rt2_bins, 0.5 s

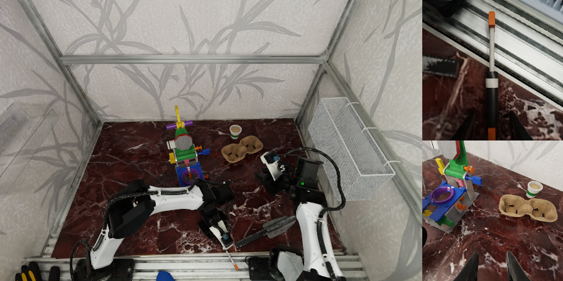R 283 -257 202, 66 55 -50, 64 -77 0, 33. L 107 -100 21, -42 -26 -87, -53 85 0, 38. Camera -121 -72 892, 63 0 -78, -1 -100 0

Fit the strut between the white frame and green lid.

0 128 128 128 128 128 128 164 128 128 127 129 128 128 151
